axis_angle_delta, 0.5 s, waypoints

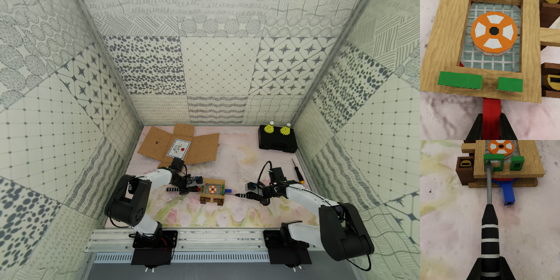R 188 -155 48, 7 74 -67, 100 -10 0, 18. L 232 127 27, -3 -65 -76, -100 3 2, 16. Camera -94 53 859, 63 0 -77, 0 -100 0

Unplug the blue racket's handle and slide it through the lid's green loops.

right position: 0.5 -0.1 -0.3; rotation: 0.55 -0.81 -0.19 0.9; gripper: 0.2
left position: 0.0 -0.2 0.0; rotation: -0.57 0.40 0.72 0.2; gripper: 0.4
